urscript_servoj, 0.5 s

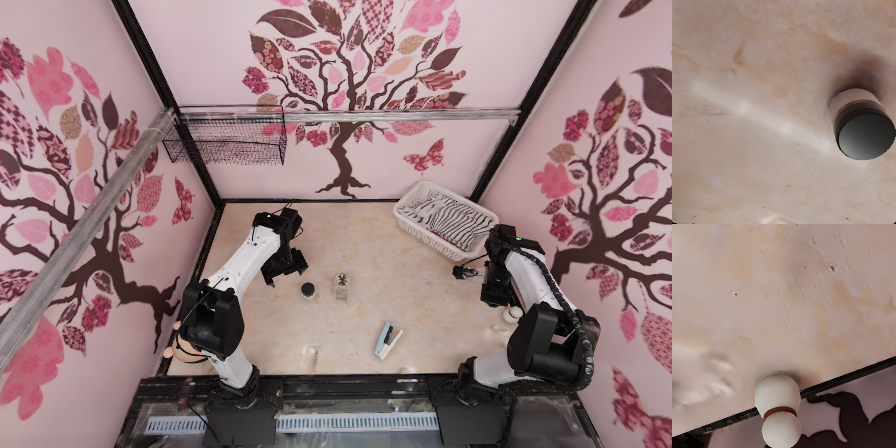R joints -17 84 66 -66 15 -83, 244 -426 131, 0 -28 -96, 91 -39 12, 82. L joints -19 98 86 -80 0 -46, 287 204 152, -2 2 -100, 46 -89 -2, 82. Camera -116 58 897, 63 -1 -77, -1 -100 0
servoj([-0.2955, 1.4733, 1.1500, -1.1531, 0.2695, -1.4521]) # right
rq_move(30) # right
servoj([-0.3316, 1.7112, 1.5094, -1.3901, 0.0043, -0.8069]) # left
rq_move(29) # left

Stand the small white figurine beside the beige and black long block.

servoj([-0.4569, 1.5812, 1.1764, -1.1245, 0.3938, -1.6862]) # right
rq_move(27) # right
servoj([-0.3259, 1.6960, 1.5152, -1.4051, 0.0087, -0.7999]) # left
rq_move(27) # left
